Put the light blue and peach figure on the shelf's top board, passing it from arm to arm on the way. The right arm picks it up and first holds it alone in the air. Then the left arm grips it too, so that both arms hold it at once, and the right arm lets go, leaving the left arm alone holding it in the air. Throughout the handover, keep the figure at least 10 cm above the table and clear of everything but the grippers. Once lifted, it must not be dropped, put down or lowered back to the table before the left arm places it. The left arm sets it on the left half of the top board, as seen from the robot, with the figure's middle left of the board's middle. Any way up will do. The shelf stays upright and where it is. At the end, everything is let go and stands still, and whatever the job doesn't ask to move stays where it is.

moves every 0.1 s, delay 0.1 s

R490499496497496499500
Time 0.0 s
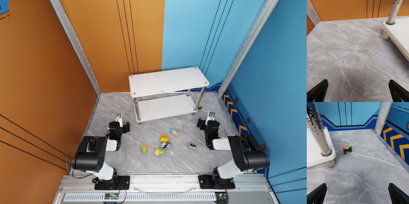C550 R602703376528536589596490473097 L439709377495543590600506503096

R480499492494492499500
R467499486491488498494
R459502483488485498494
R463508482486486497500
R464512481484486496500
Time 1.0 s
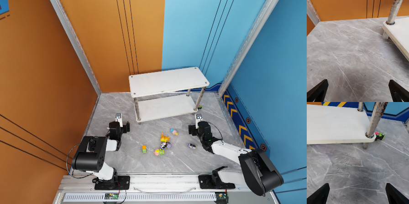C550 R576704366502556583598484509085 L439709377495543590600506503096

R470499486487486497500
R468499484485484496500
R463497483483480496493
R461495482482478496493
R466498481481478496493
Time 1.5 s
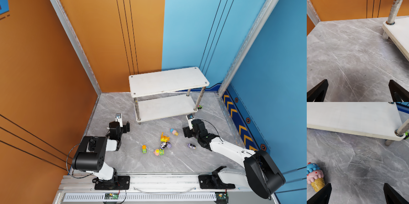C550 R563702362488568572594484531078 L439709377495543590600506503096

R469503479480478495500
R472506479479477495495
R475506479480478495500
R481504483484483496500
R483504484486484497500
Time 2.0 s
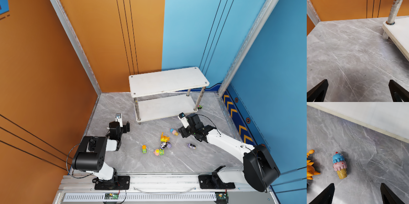C550 R553701359476582553583488555072 L439709377495543590600506503096

R485505485487485497500
R486504488487485497500
R488502490490487498500
R489502491491489499493
R491504492492490499493
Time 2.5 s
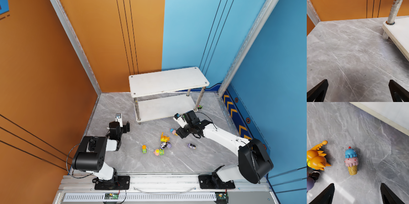C550 R549703356473588539574493567069 L439709377495543590600506503096

R491506494492490499500
R491505495492491499500
R493502496494493500500
R495499496496495500500
R497498496497497500500
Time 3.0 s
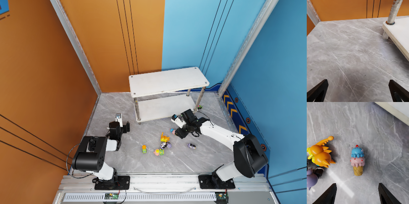C550 R547706356471590531568497573066 L439709377495543590600506503096

R497498497498497500500
R497497498
R497497498
R498498499
R499500498
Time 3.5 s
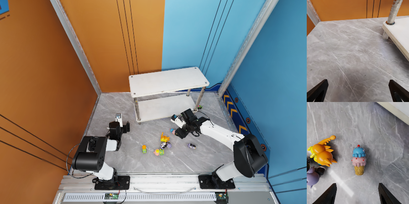C550 R546705355470591530567497574066 L439709377495543590600506503096

R500501498
hold
hold
hold
hold
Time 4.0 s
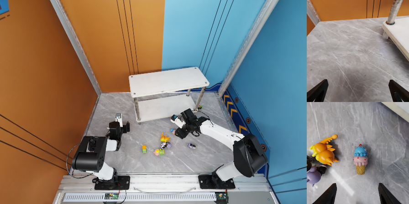C550 R546705355470591529566498575066 L439709377495543590600506503096

R497506506
R495512511
R493521515
R491523516502499501500
R492517514503499502500
R492514512503499502500
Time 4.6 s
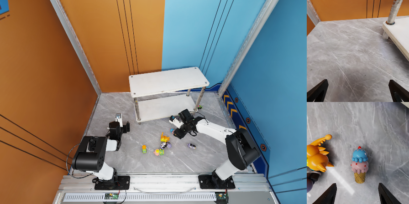C550 R544713358472592526566499575066 L439709377495543590600506503096

R494513509503499502500
R495515507
R497513504
R498512502
R499512500
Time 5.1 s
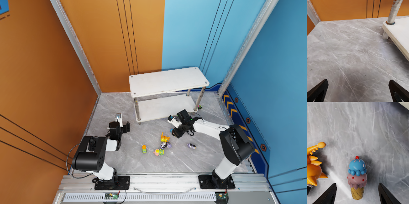C550 R542716361470591528565498576066 L439709377495543590600506503096

R499515499
R500515497
R501515497
R500514497
R500512497500500500495
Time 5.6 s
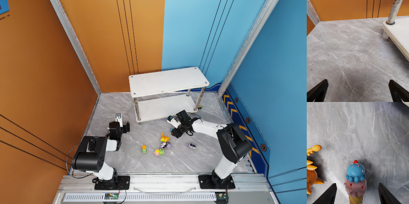C550 R542719362469591529565498576066 L439709377495543590600506503096

R501510496499500500495
R502508495499500500490
R502508495499500500490
R502508495499500499490
R502508495499500499490
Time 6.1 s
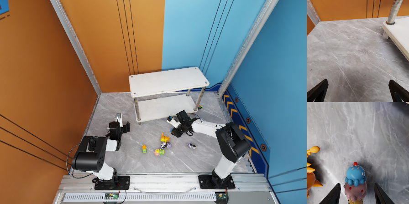C550 R541720363469591529565498576050 L439709377495543590600506503096

R502507495499500499490
R501504497500500500490
R500501499500500500490
R499500500501500500490
R499499501501500500490
